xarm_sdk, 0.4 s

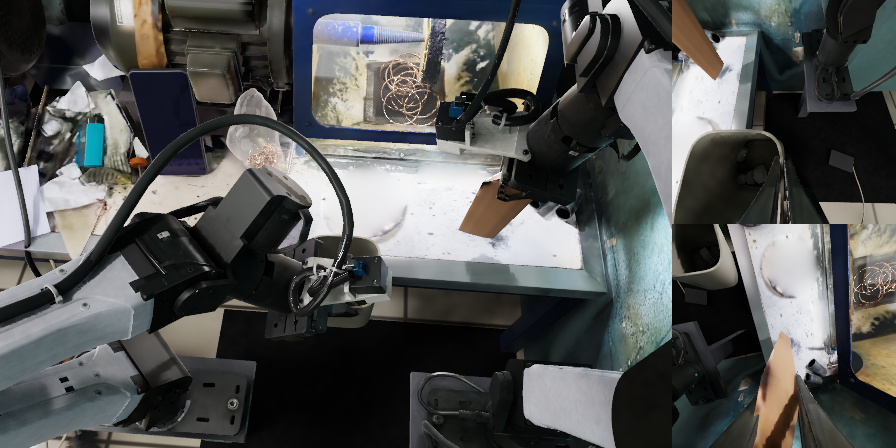R 237 -179 176, 13 19 -97, 98 -19 10, 22. L 104 -7 100, 2 -69 -72, -100 0 -4, 4. Camera -85 -8 680, 46 3 -89, 7 -100 0
right.set_servo_cartesian([237.1, -178.9, 176.5, 174.4, -12.1, 80.1])
right.set_gripper_position(207)
left.set_servo_cartesian([103.8, -7.1, 100.3, -177.2, -43.8, -92.2])
left.set_gripper_position(36)

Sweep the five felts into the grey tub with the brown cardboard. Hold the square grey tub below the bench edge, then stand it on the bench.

right.set_servo_cartesian([251.6, -218.2, 165.6, 174.3, -9.9, 81.8])
right.set_gripper_position(0)
left.set_servo_cartesian([129.0, -3.3, 118.5, -177.1, -42.2, -92.9])
left.set_gripper_position(0)
